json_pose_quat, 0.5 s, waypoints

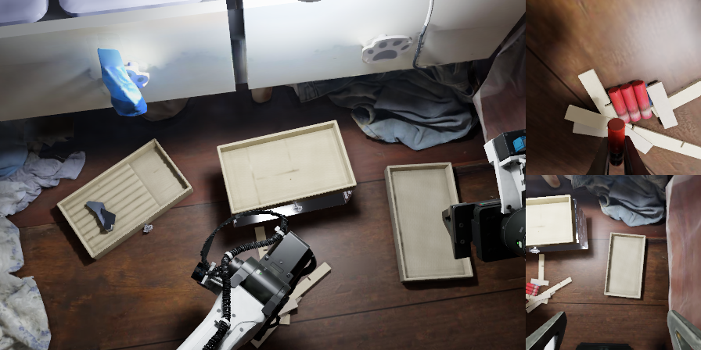R 269 -288 323, 48 2 -88, 2 -100 -1, 94. L 209 29 61, -2 3 -100, 81 -58 -3, 13. Camera 143 26 967, 32 -5 -95, -14 -99 0
{"right": {"position": [0.269, -0.288, 0.323], "rotation": [0.007, -0.968, -0.010, -0.249], "gripper": 0.094}, "left": {"position": [0.209, 0.029, 0.061], "rotation": [0.016, -0.889, -0.458, 0.004], "gripper": 0.013}}

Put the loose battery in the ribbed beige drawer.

{"left": {"position": [0.240, 0.065, 0.076], "rotation": [0.006, -0.889, -0.457, 0.001], "gripper": 0.000}}
